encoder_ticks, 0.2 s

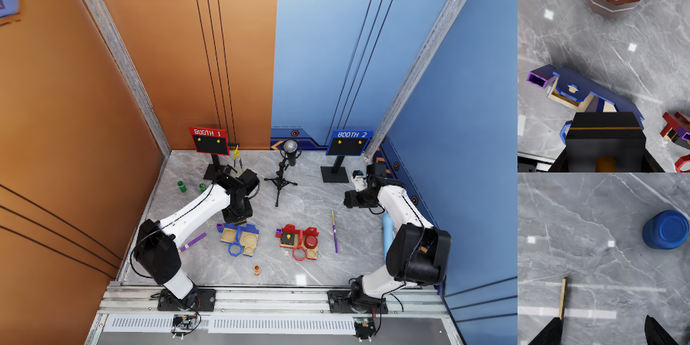R joints -10 91 68 -49 -4 -11, 348 -352 112, 33 2 -94, 4 -100 -1, 69. L joints -38 94 83 -74 -3 -57, 254 124 150, 11 -1 -99, 33 -94 5, 51. Camera -122 41 892, 63 1 -78, 1 -100 -1
1936,3085,2826,1491,1997,1918,69,1619,3115,2994,1203,2012,1398,51

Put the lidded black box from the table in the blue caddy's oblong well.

1900,3149,2870,1511,1980,1876,69,1640,3028,2925,1241,2029,1492,43
